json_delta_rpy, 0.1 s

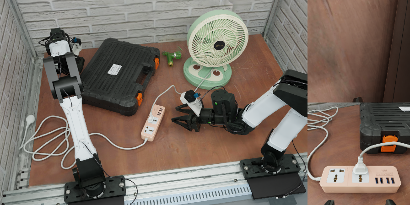R 206 -8 107, 43 85 -32, 89 -45 -1, 47. L 545 368 53, 40 -14 -90, -31 -95 1, 0. Camera -449 174 993, 63 -9 -77, -14 -99 0

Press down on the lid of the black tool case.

{"left": {"position": {"x": -5.5, "y": -8.8, "z": -4.1}, "rotation": {"roll": -0.6, "pitch": 0.8, "yaw": -0.5}}}
